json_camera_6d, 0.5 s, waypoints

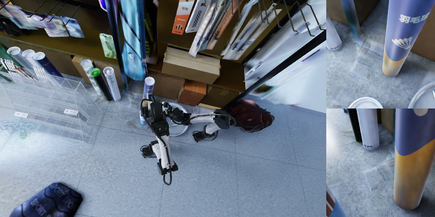R -37 3 1101, -84 -39 36, 53 -71 46, 90. L -91 -19 908, -33 -48 82, 94 -22 25, 91. Camera 1193, 14 -40 -91
{"right": {"position": [-0.037, 0.003, 1.101], "rotation": [-0.080, -0.578, -0.812, 0.531, -0.714, 0.456], "gripper": 0.090}, "left": {"position": [-0.091, -0.019, 0.908], "rotation": [-0.056, -0.852, -0.520, 0.944, -0.216, 0.252], "gripper": 0.091}}

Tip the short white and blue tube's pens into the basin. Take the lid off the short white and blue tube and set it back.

{"right": {"position": [-0.073, 0.094, 1.121], "rotation": [-0.125, -0.509, -0.852, 0.476, -0.784, 0.398], "gripper": 0.091}, "left": {"position": [-0.102, 0.061, 0.937], "rotation": [-0.164, -0.905, -0.393, 0.923, -0.281, 0.262], "gripper": 0.092}}
